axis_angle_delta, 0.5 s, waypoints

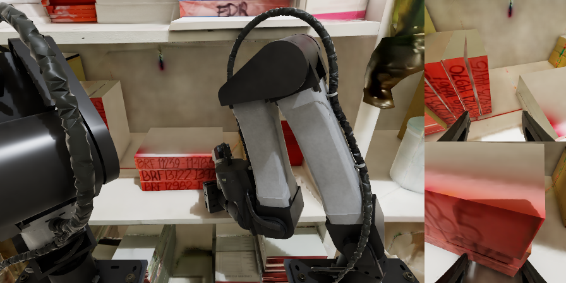R 253 -4 25, 89 33 -32, 34 -94 -1, 57. L 272 303 194, 94 -22 -25, -23 -97 0, 59. Camera -244 3 424, 87 0 -49, 0 -100 -1

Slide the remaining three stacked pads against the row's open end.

right position: 2.9 3.4 1.1; rotation: 0.69 -0.41 0.59 5.2; gripper: 5.6
left position: 0.0 0.0 0.0; gripper: 6.0
